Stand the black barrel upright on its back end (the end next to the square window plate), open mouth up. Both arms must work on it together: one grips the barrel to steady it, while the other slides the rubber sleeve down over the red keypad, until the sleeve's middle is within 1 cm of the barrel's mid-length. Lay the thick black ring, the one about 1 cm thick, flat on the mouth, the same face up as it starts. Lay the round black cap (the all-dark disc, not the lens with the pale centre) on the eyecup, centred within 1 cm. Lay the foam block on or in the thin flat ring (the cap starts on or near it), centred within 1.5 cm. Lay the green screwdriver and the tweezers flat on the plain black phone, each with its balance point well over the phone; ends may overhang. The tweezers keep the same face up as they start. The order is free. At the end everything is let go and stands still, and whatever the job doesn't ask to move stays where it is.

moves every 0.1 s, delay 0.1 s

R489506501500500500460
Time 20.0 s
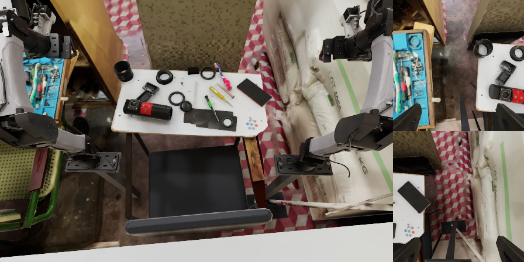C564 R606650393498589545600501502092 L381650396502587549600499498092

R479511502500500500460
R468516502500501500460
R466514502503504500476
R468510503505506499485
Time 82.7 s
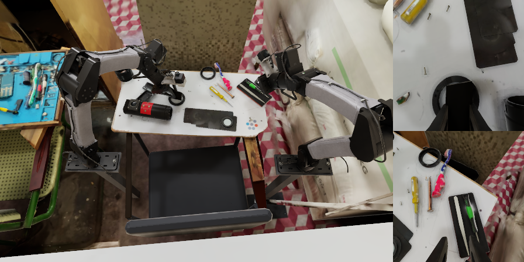C564 R553692400462575554583502555028 L469716397554583485473500404024

L501516503
L500516502
L500515502
L500514502
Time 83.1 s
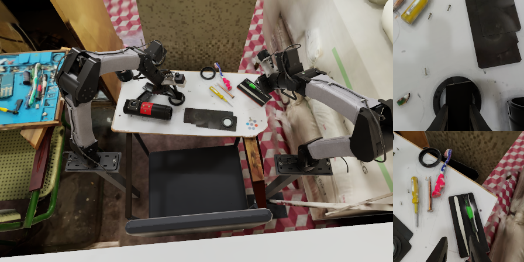C564 R553692400462575554583502555028 L470717398555582486473502404024

L500514501498498502500
L500514501498498502500
L499514501498499502500
L499513501497499502500
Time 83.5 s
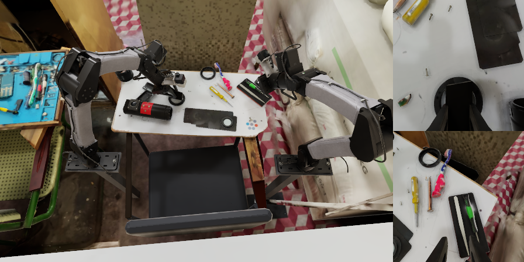C564 R553692400462575554583502555028 L470717398555582487473503404024

L499511500498499502500
L499505501
hold
hold
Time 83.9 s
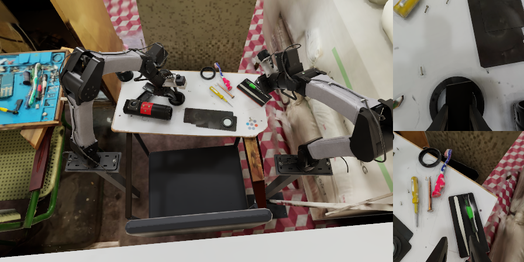C564 R553692400462575554583502555028 L470720398554583485473500404024

hold
hold
L499500501500499501519
L499500501500499501519
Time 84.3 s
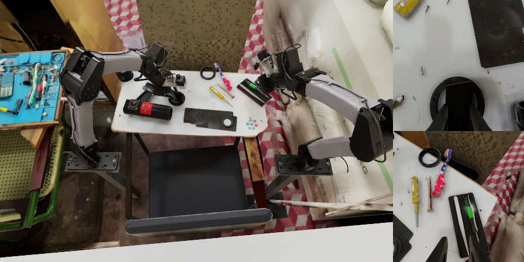C564 R553692400462575554583502555028 L470720398554583485474500404028

L499499501500499501512
hold
hold
hold
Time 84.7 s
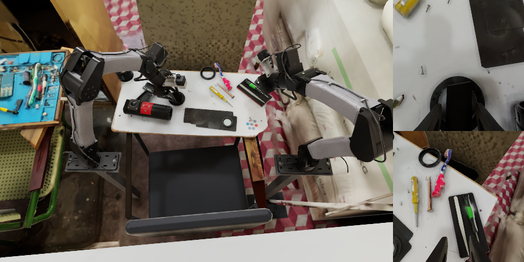C564 R553692400462575554583502555028 L470720398554583485474500403042

hold
hold
L501487500
L501475501
L498459498502500505500
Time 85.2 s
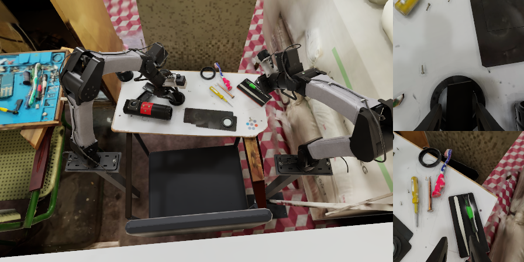C564 R553692400462575554583502555028 L470720398554583486475500403042

L495445496503500509500
L490443490504500516500
L484447484504499521500
L474463477503498525500
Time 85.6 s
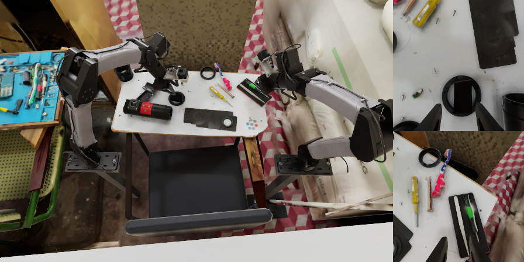C564 R553692400462575554583502555028 L471708399547588490474502403042

L466475472502497528500
L459483470503496529500
L458484471504496529500
L458485472506496528500
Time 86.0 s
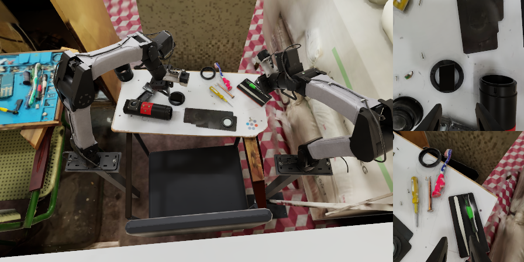C564 R553692400462575554583502555028 L464702392524597493475499403042

L458487473506496527500
L464491479504497521500
L465496480503497520500
L467499482503497519500
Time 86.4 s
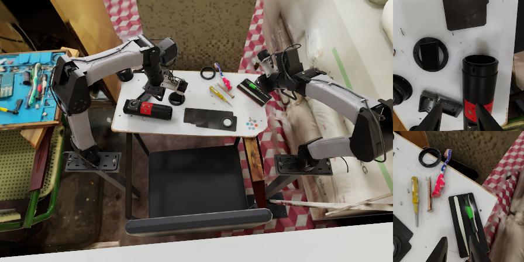C564 R553692400462575554583502555028 L456700386503600499477500403042

L469499481503498518500
L474496484503498515500
L477496488503498513500
L479497490502498512500
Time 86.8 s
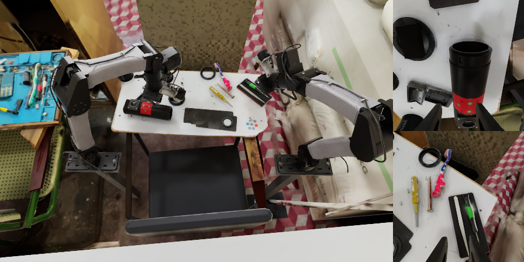C564 R553692400462575554583502555028 L451702382489599501479499402042

L480499490502499511500
L480500490501499511500
L480502490501499512500
L481502490501499512500
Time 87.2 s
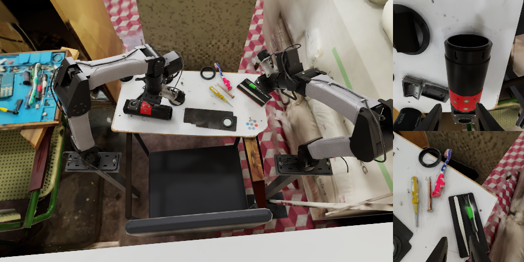C564 R553692400462575554583502555028 L449703381483598504480500402042

L483501491500500510500
L484500492499500509500
L485499494499500507500
L485499494498500507500
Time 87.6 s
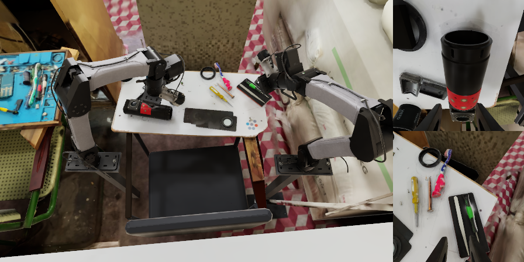C564 R553692400462575554583502555028 L448703380479598506481502402042

L486500494498500507500
L486499493498500507500
L488500494498500506500
L491500496499501504500
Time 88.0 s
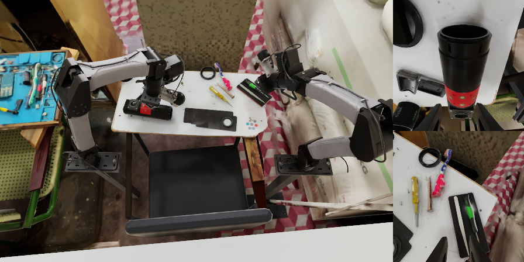C564 R553692400462575554583502555028 L445703379475597505481500402042

L496500498
L499499499
hold
hold
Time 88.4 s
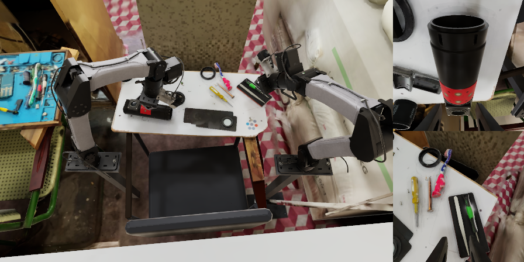C564 R553692400462575554583502555028 L444703379473596505480499402042

hold
hold
L500510501500500499540
L499520502500500499540
L500520503500500499525
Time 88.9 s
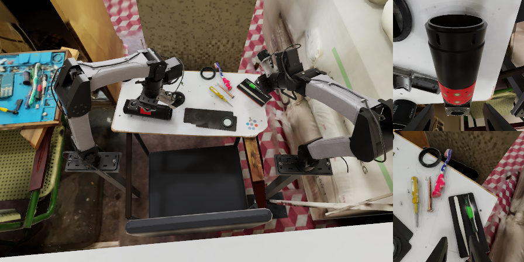C564 R553692400462575554583502555028 L443704378472596504480498402071

L505521506502500497500
L508521509503500496500
L507524508502500496500
L507520508502500497500
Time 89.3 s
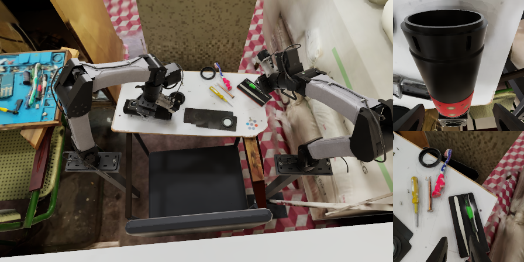C564 R553692400462575554583502555028 L441709377471596503480497402084

L508519508502500497500
L507518508
L506519507
L505519507
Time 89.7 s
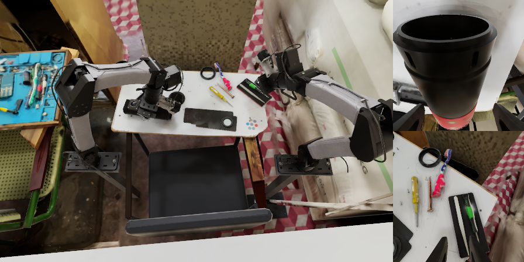C564 R553692400462575554583502555028 L442713378472596504480498402084

L505519506
L505518506
L506515507
L506512507
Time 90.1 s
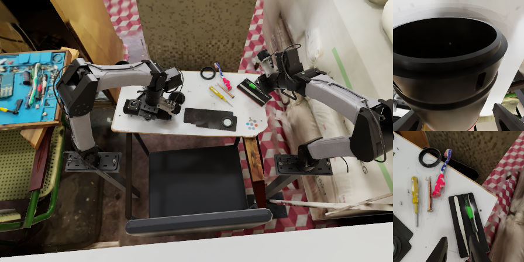C564 R553692400462575554583502555028 L442716378472596504480498402084

L505510506
L505509506
L504509505
L503508505
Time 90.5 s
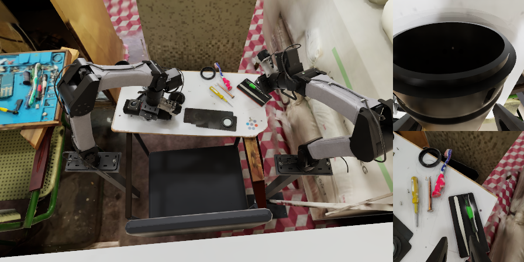C564 R553692400462575554583502555028 L442717378473596504480499402084

L502505503
L501502502
hold
hold
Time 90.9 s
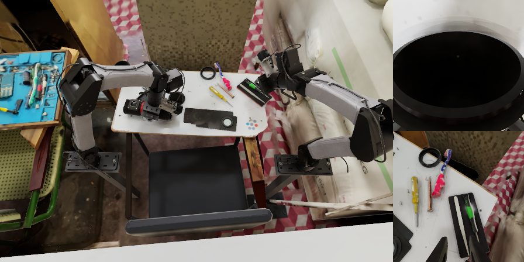C564 R553692400462575554583502555028 L444718379474596505480500402084

hold
hold
L500500499499500500460
L500500499499500500460
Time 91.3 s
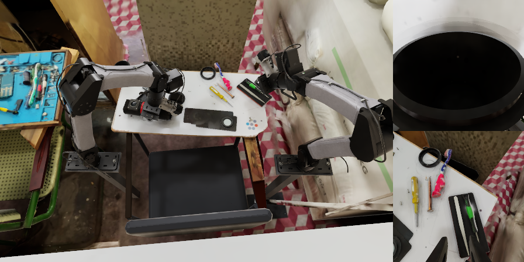C564 R553692400462575554583502555028 L444718379474596505480500402068

L500500499499500500460
L500500499499500500460
L500500499499500500460
L500500499499500500460
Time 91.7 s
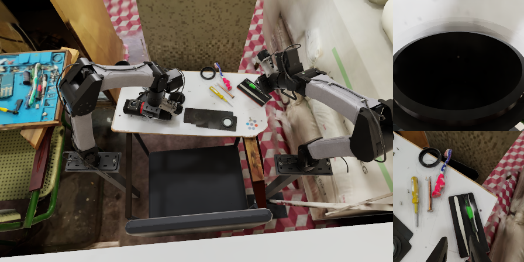C564 R553692400462575554583502555028 L444718379474596505480500402064

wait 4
L499487500500500499490
L499475500499500498490
L502453500499500492490
L504432500499500487490
L507421500499500481490
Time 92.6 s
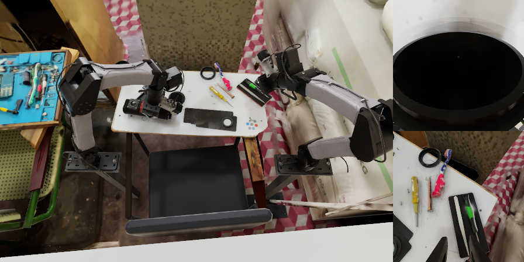C564 R553692400462575554583502555028 L444716379476597502480497402064

L508416497499500477490
L508425493498500475490
L508435490497501475490
L510445490496501474490
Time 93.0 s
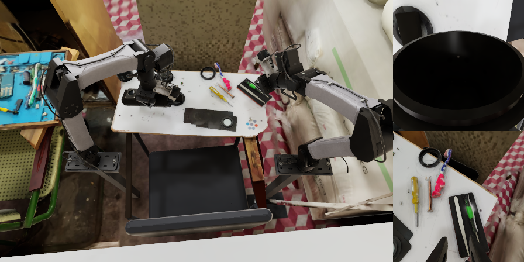C564 R553692400462575554583502555028 L447698381495600500481499402064

L512448492497501472490
L515450493499501469490
L518450494500501468490
L521452494501501467490
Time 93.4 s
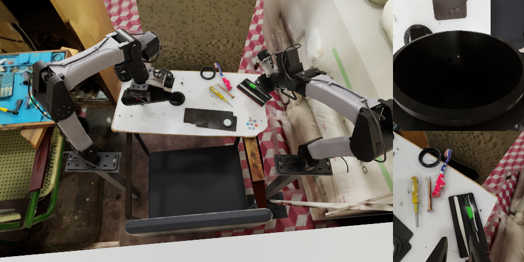C564 R553692400462575554583502555028 L448690380514599492482495402064

L522456495501501466490
L524460496501501465490
L524462497502501464490
L526462498503502463490
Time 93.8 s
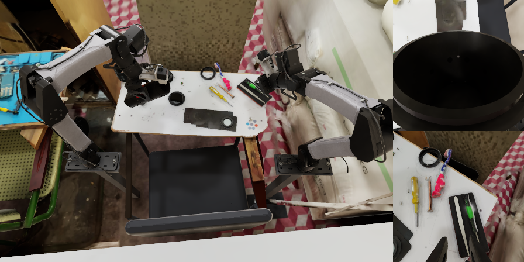C564 R553692400462575554583502555028 L450684378535593487483493402064

L528461500504502462490
L529460501504502461490
L529460501505502460490
L528460501505502460490
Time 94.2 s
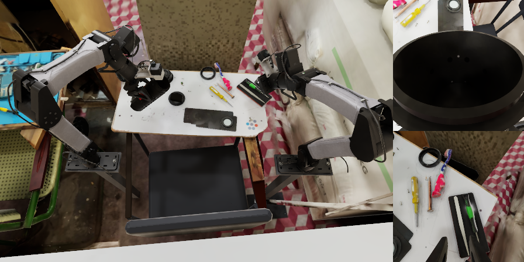C564 R553692400462575554583502555028 L453683378555582483484490402064

L528459501506502459490
L528459502506502459490
L528459502506502458490
L527461502506502458490
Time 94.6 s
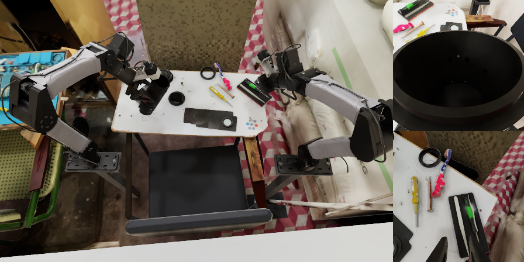C564 R553692400462575554583502555028 L457685377573566482484490402064

L526463503506502457490
L523470503508503461490
L521475504510504465490
L518476505512505471490
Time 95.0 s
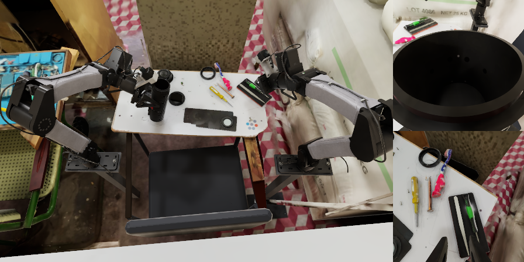C564 R553692400462575554583502555028 L460691376587547483487487402064

L515478506513506476490
L513474506512507481490
L511476504511506484490
L509482502509506486490
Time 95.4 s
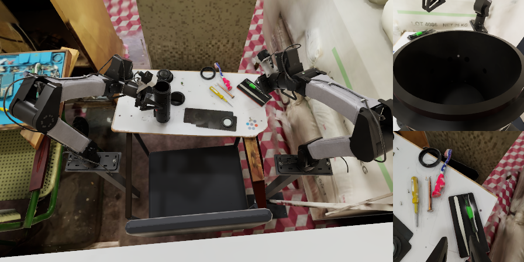C564 R553692400462575554583502555028 L463694377591537484486491401064

L507482500508505488490
L506486499507505489490
L505490499506504491490
L505492499505504492490
